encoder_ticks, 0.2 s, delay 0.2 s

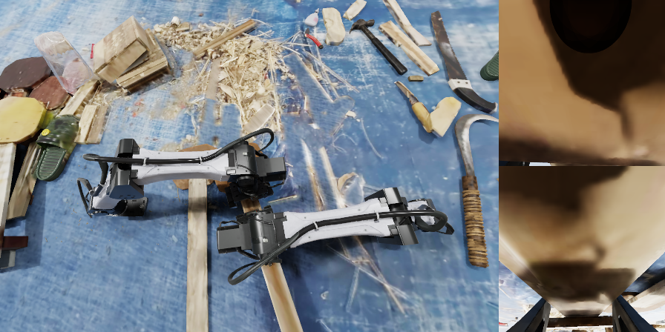R joints 99 141 131 -76 21 -102, -22 5 75, 33 12 -94, -35 94 0, 58. L joints -81 137 122 -75 14 -102, 31 21 62, -22 -5 -97, 35 -94 -3, 91. Camera -82 -3 712, 33 5 -94, 4 -100 -3
3180,3649,3534,1181,2285,893,58,1121,3605,3438,1195,2203,887,91

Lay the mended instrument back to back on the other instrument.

3180,3649,3534,1181,2286,893,17,1121,3591,3431,1197,2204,885,92
